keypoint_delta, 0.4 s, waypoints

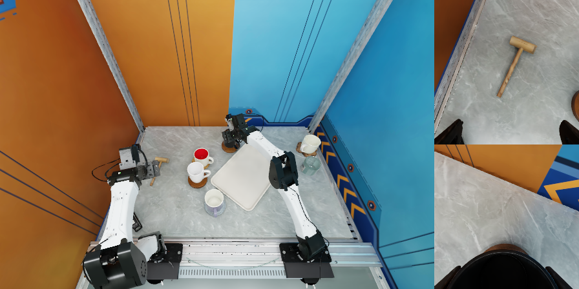R 72 782 729, -30 71 64, 90 -1 43, 78. L -323 685 423, -16 78 60, 97 0 25, 92. Camera 883, 0 77 64, 100 0 0

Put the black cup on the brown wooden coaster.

R499517504489502490515502502 L500500500504500501496500499
